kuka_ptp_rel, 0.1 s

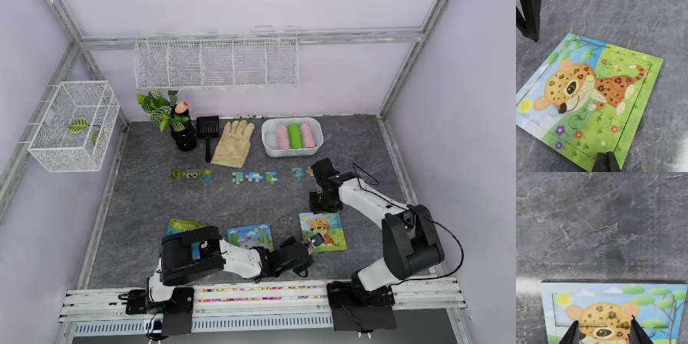R joints 19 88 53 -44 2 17, 275 -212 61, 18 4 -98, 4 -100 -3, 32. L joints -80 114 54 24 -20 -5, 147 -165 38, 47 -68 -57, -86 -49 -13, 0. Camera -144 12 970, 53 -1 -85, -3 -100 0

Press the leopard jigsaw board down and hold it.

R: PTP_REL {A1 -0.07, A2 0.28, A3 -0.43, A4 0.80, A5 -0.19, A6 -0.06}
R: GRIP(31.7)
